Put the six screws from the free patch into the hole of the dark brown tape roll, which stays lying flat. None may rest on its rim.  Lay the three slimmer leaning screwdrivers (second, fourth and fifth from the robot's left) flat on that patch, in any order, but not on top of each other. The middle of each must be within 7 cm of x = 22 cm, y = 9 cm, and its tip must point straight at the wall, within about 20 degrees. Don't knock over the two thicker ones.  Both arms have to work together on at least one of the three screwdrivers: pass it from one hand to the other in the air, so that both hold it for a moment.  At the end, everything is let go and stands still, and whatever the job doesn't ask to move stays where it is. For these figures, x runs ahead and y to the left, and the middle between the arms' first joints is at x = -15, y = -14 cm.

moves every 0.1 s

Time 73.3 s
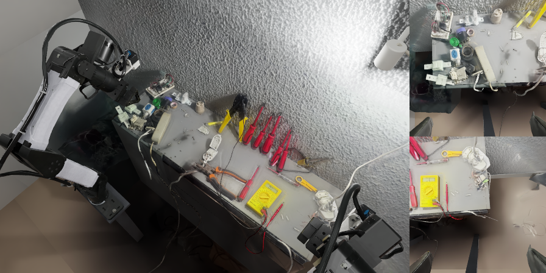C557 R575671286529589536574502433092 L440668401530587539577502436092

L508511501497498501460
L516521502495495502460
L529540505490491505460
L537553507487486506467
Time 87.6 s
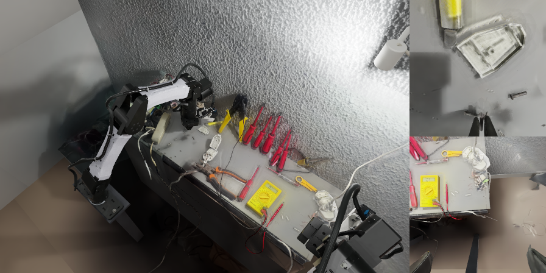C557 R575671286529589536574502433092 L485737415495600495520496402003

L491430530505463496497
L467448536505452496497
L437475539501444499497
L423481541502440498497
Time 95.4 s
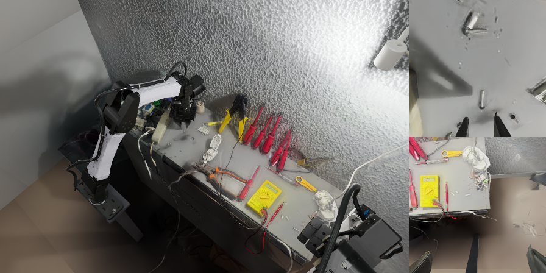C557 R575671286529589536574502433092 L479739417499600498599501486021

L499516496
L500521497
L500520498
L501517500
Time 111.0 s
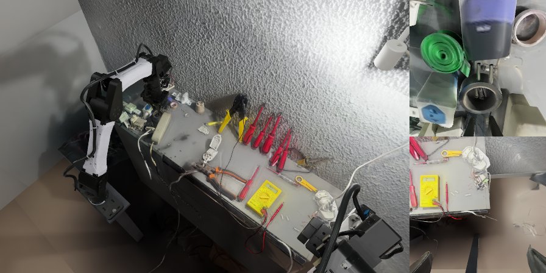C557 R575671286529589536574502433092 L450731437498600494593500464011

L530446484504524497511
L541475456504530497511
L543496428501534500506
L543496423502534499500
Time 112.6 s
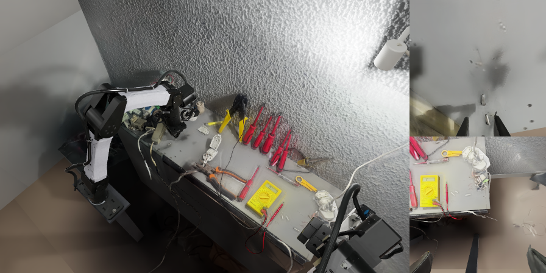C557 R575671286529589536574502433092 L470739406498600498556499417021

hold
hold
hold
L500507499
L499515498
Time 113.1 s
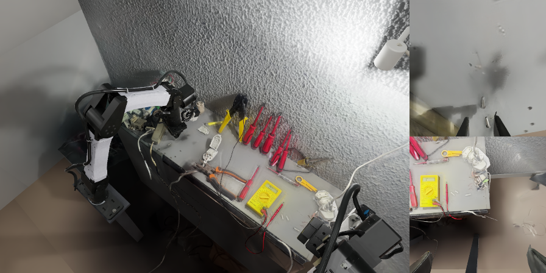C557 R575671286529589536574502433092 L471740406499600499556499417021

L498519496
L497521497
L498518498
L497517497
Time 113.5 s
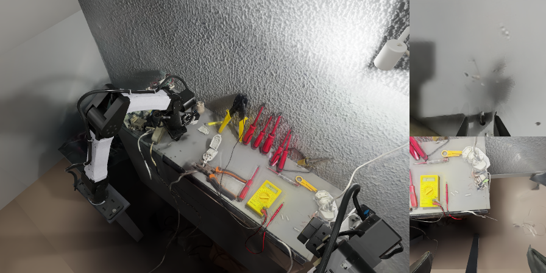C557 R575671286529589536574502433092 L471745405500600499555500417021

L497512498
L498508498
L498506498
L498506498
L498506498
L498506498
L498506498
L498506498
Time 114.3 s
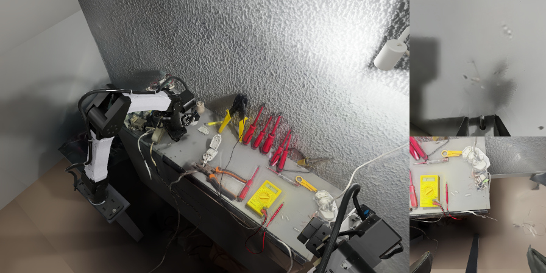C557 R575671286529589536574502433092 L471746405500600499555499417021

L498506498498500501479
L498506498498500501479
L497506499498499501494
L497506499
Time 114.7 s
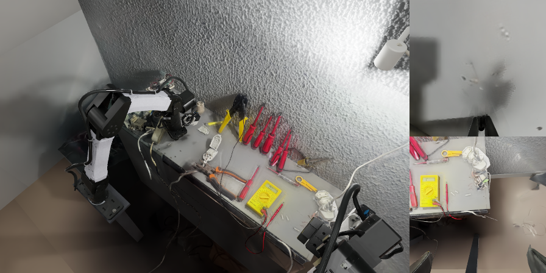C557 R575671286529589536574502433092 L471746405500600499555499417005

L498493501498497501500
L500480504498495501500
L505454510499491501496
L512429519502487498496
L506423537506479494496
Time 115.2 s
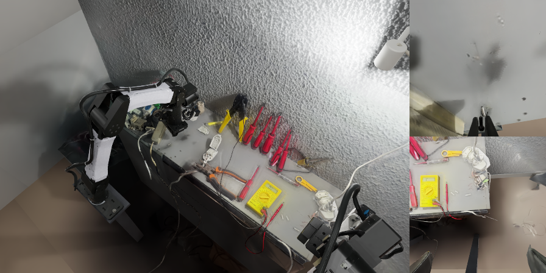C557 R575671286529589536574502433092 L471734406494600494560498420005

L491433548507472494496
L467459557505466496496
L454478561504463497496
L451497557502466498496
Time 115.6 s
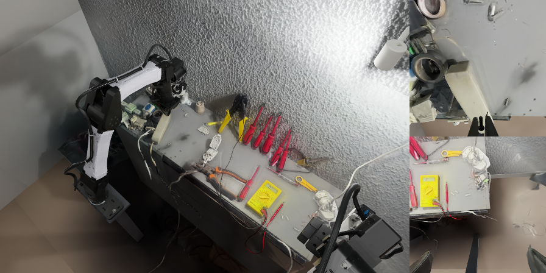C557 R575671286529589536574502433092 L461724423498600496583499444005

L455505552502470499496
L470506539503479498496
L482503529503486498496
L493495519504492497496
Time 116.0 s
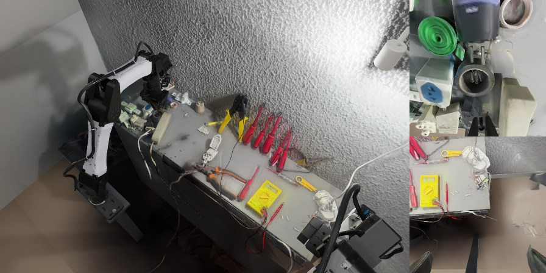C557 R575671286529589536574502433092 L450731433497600493593500463005

L498489514505495497496
L500486512505496497496
L500485510505497497496
L500485510505497497496
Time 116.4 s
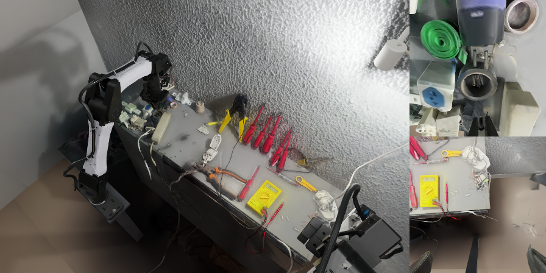C557 R575671286529589536574502433092 L450731434497600493593500464005

L500485510505497497496
L500486509504497498496
L500488506503498498496
L500492502
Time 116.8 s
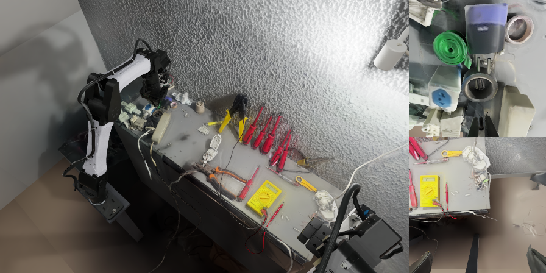C557 R575671286529589536574502433092 L450729437499600497594500467005

L499495499
L499495499
L499495499
L499495499
L500496499
L500497500
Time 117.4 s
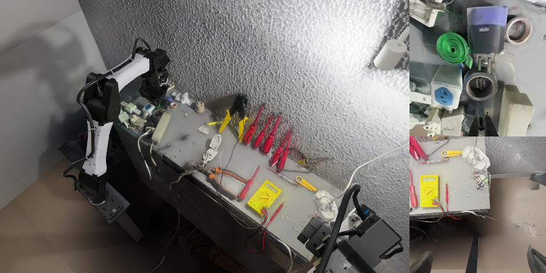C557 R575671286529589536574502433092 L450728437499600498594500467005

hold
hold
hold
R496506512502500498460 L500509500
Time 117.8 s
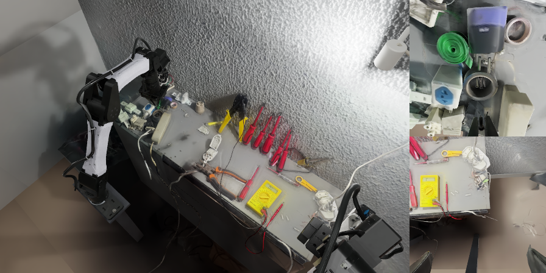C557 R575671286530588536575502433082 L450728437500600498594500467005

R491511523504500497460 L499518500
R481522540506500495466 L497532498
R476528550508502494484 L495543495
R473533554508504493492 L494539493497500502496
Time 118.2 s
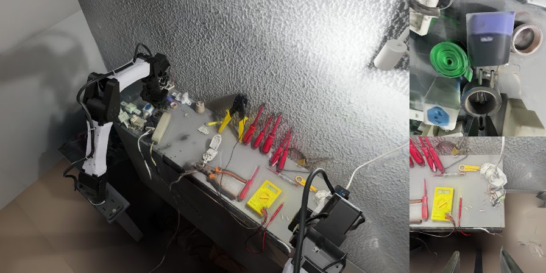C557 R569678303533582547580502440038 L450735438501600500594499467005

R475535553508507494500 L495533493497501502496
R477536552508508493500 L496524494497501502496
R480535551508509493500 L496518494497501502496
R481538552507509492500 L496516494497501502496
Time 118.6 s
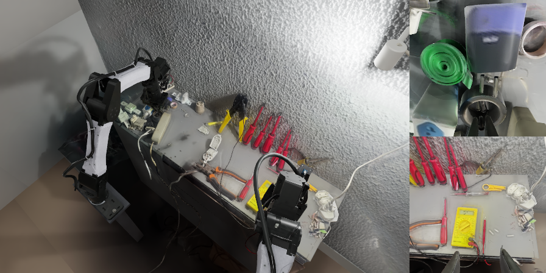C557 R559688325539571558581503442037 L450739438501600500595499467005

R482541553506509492500 L496515494497501502496
R482541553506508491500 L497514495497501502496
R483540552506507491500 L497513495497501501496
R484538549506506491500 L499500499497502501514
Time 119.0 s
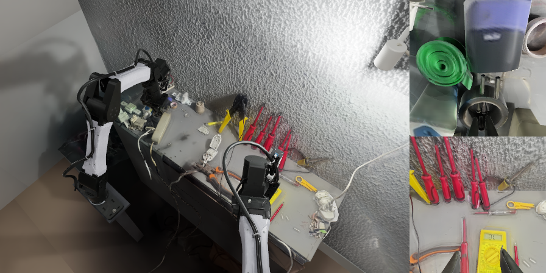C557 R550699348546560566581503441037 L449740437500600500594499467006

R484537547506506491500 L502486502497503501506
R489530534504506492500 L508460508499504501500
R493524522501505493500 L515441514501506500500
R500509510501505495500 L522451490503510499511
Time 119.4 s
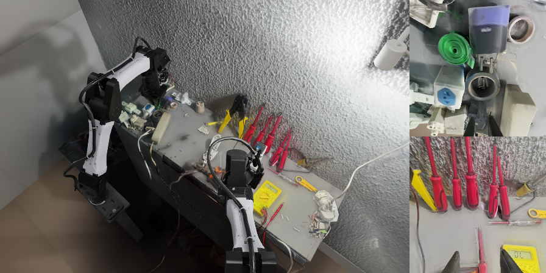C557 R545710360551554567580499440037 L450726438499600497594500465013

R502500505502504497500 L528472464503513498511
R502495503502504498500 L529491434500515500506
R501495503502503499500 L531492426501516499500
R501496503502502499500 L527497426502514499500
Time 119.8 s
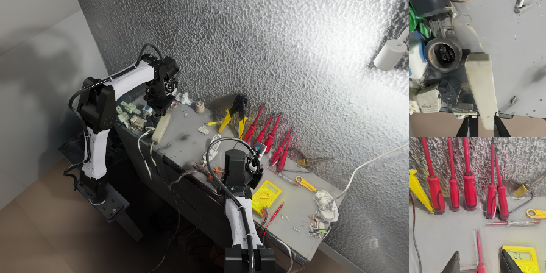C557 R546710360553553566579498439037 L458723418498600497586500449021

R500496504502502499500 L524505428501512499500
R500496504 L518526444500510500500
R500497503 L513542460500507500500
R501497502 L506541476499504501500
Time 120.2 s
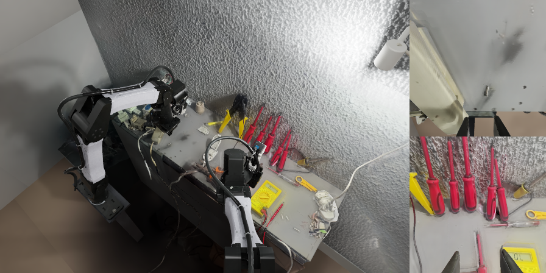C557 R546710360554552566578498438037 L464733402499600498579500439021

R501498501 L502530483499503501500
L504515491
L503508493
L503503495
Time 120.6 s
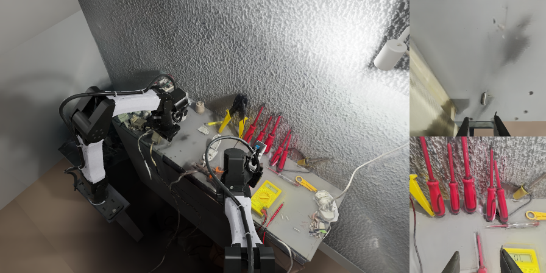C557 R546709360554552566578498438037 L464738400499600498578500438021

L503503495
L503502495
L503502495
L503502496
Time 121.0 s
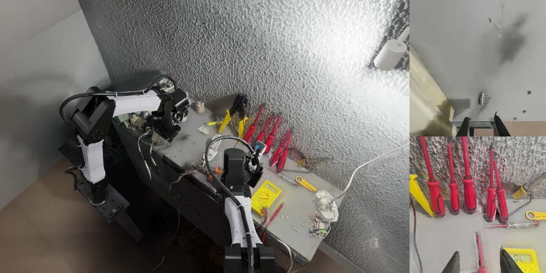C557 R546709360554552566578498438037 L464738399499600498578500437021

L501502498
L501502499
hold
hold
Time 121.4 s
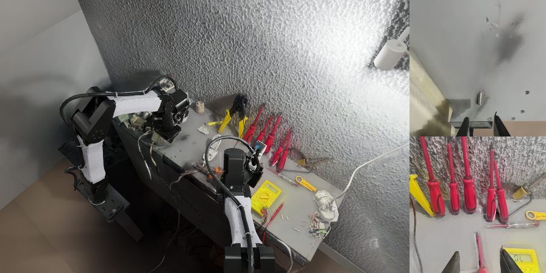C557 R546709360554552566578498438037 L465738399499600498578500437021

hold
hold
hold
hold
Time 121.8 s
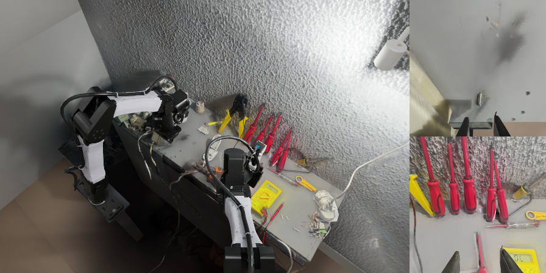C557 R546709360554552566578498438037 L465738399499600498578500437021

hold
hold
R511503505500497500480 L498508500500502500500
R522505511499493500480 L496516501500505500500
R542512519496486499490 L495520499499505501500
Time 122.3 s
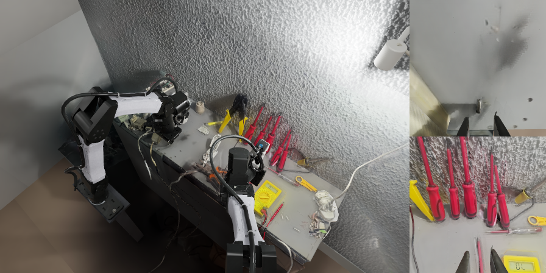C557 R551709363553550568579500439018 L465742399500600499577499436021

R556517525494481498500 L495520499499504502500
R557519528493476497500 L496515500
R550519529493473497500 L496512500
R531514525495475498500 L497506501
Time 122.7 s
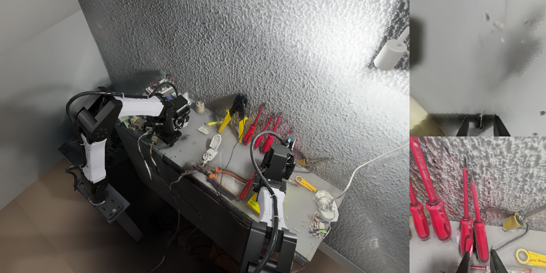C557 R574715371544554572587496450018 L464746398499600498576500435021

R517508520497478498500 L497506500
R502504512498484499500 L497506500
R495502506498489500500 L497506500
R493504502498492500500 L497506500
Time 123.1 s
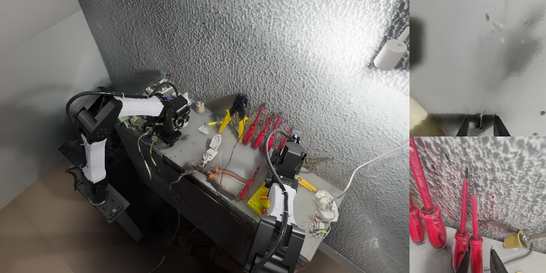C557 R577716375535553577592495462018 L464746398499600498576500435021

R496504500498495500500 L497505500
R497505499498497500500 L497506500
R498504498 L497506500
R499504498 L497506500499501500479
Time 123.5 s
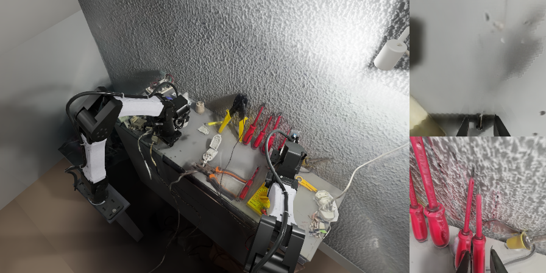C557 R576716375533554578593494465018 L465746399500600499576499435013

R500504498 L497505500499501500479
R500503499 L494506499499501502494
R500502499 L494506499
R500502499 L496492501499500502500
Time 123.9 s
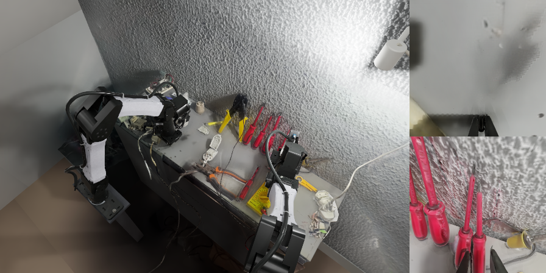C557 R576717375532555577594494465018 L465746399500600499576499435005

L499479503498499501500
L504453510499496501496
L514428520502494498496
L509426542505488495496
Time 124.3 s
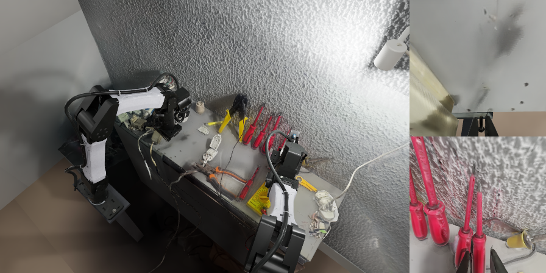C557 R576717375532555577594494465018 L465733400495600494577500436005

L496436556506483494496
L477463567504479496496
L466483570503478498496
L465501566502481499496
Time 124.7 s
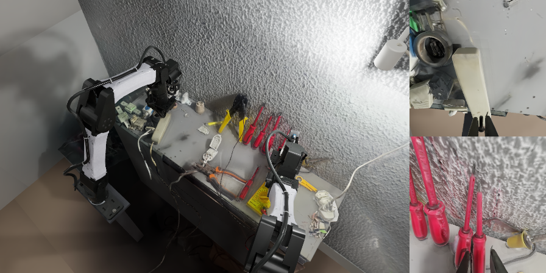C557 R576717375532555577594494465018 L458724421498600496589500454005

L467508562502484499496
L478508546502489498496
L486506533502493498496
L495497519503497498496
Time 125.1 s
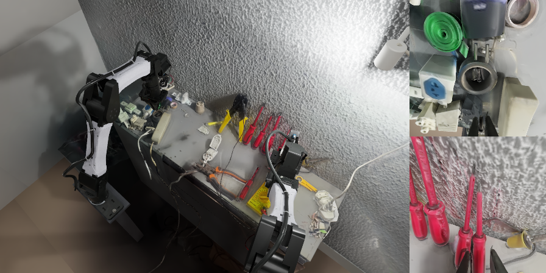C557 R576717375532555577594494465018 L450730433497600494594500467005

L500491514504499498496
L501488512505500498496
L501487512505500498496
L500488510504500498496
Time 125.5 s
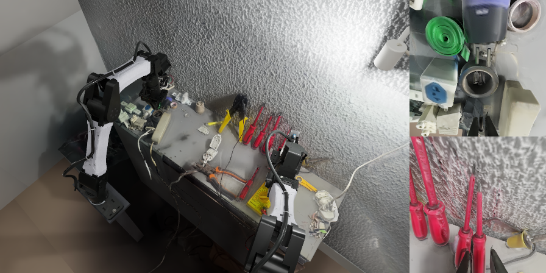C557 R576717375532555577594494465018 L450730434498600494594500467005

L500488510504500498496
L500491507503500498496
L499494504
L499495502
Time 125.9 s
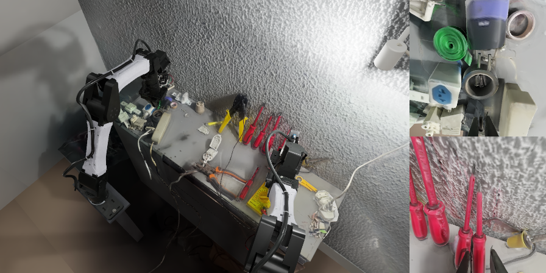C557 R576717375532555577594494465018 L450729436499600497594500467005

L500495502
L500496501
L500497500
L500498499
L500498499
L500498500
L499498499
L500498500
L500498500
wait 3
R502503504 L500507499
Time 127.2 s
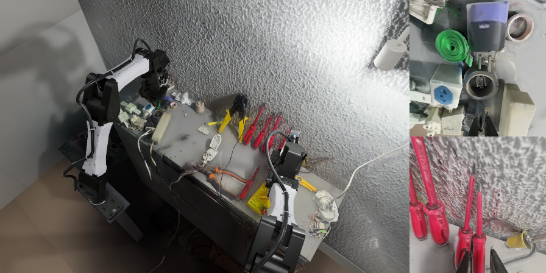C557 R576717375532555577594494465018 L450728436499600497594500466005

R505506509 L500516499
R508507515 L500530497
R511503521 L500541494
R511495521503500499500 L499538492497499502496
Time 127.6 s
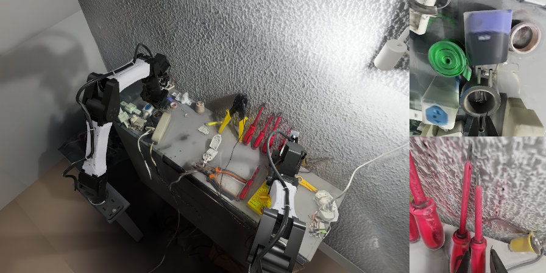C557 R578723378532557576594494465018 L450735438501600501594499466005

R509493518503499499500 L499533492496499502496
R506491512503499499500 L499525492496499502496
R503490509503499499500 L500521492496500502496
R501490507 L499519492495500502496
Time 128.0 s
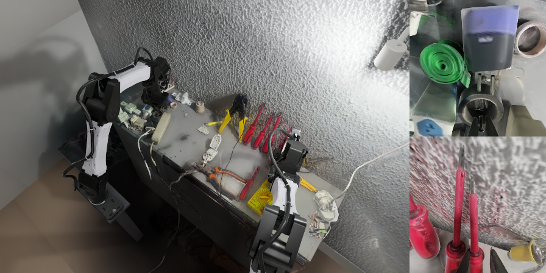C557 R580724380532557576593494465018 L450738438501600501594499466005

R500489507503499499500 L500518492495500502496
R500489507503499499500 L500518492496500502496
R501489507503499499500 L499518493496499502496
R500490506 L499516493496499502496
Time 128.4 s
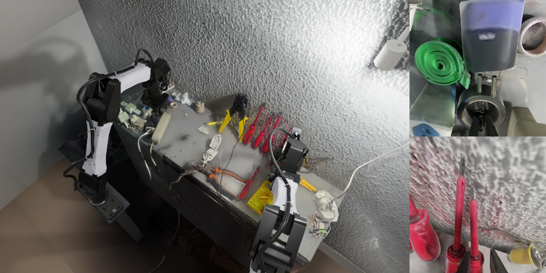C557 R580722381532556577593494465018 L450740437500600500594500467005

R500493504 L500512495497499502496
R499497502 L500506497
R499498501 L500502499
hold
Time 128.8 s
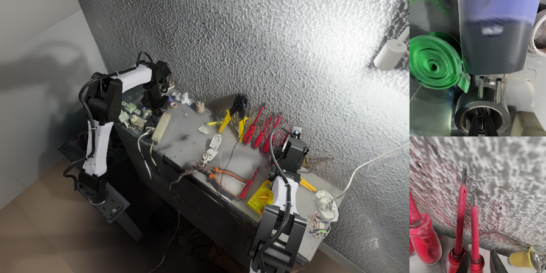C557 R580721382532555577594494465018 L449742436499600498595500468005

hold
R501501504
R502502507
R503504509
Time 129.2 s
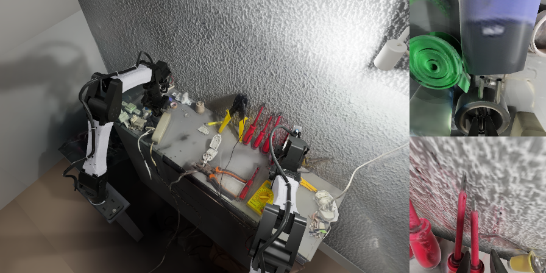C557 R581721383532554578594494465018 L449742436499600498595500468005

R502507509
R502507508
R503509508
R502509504
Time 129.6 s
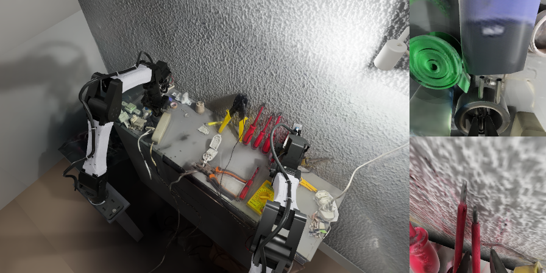C557 R582723386531554578594495466018 L450742436499600498595500468005

R501505501
R501502500
hold
R500502499
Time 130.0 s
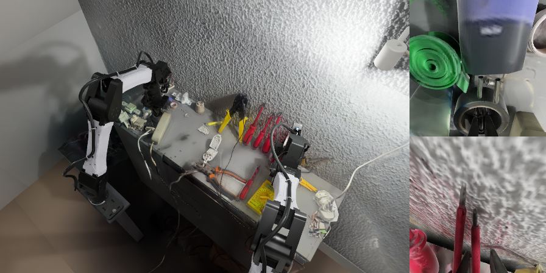C557 R582723387531553578594495466018 L450742436499600498595500468005

R500504498
R500503498
R501503498
R501502499
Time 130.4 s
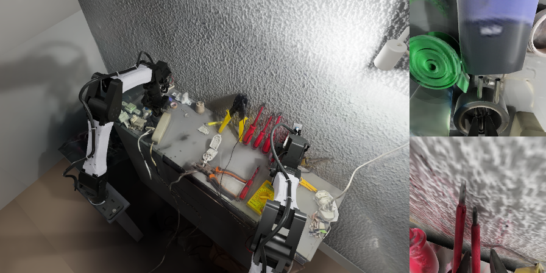C557 R582723387531554578594495466018 L450742436499600498595500468005

R501502499
R500502499
hold
R501502499
R501502499499500500482 L501486504500500500514
R501501499499500500482 L502473508500500500507
R503501498499501500492 L509447512
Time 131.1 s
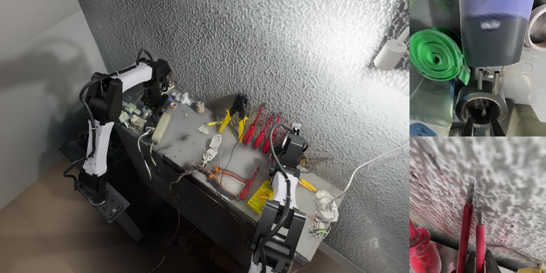C557 R581723387531554578594495467009 L450738436498600495595500468013

R503501499500501500492 L514428516503501497500
R501489494500501500492 L527436491507506487510
R499476490 L537454466509511478510
R491462479500500502492 L541467435506515474506
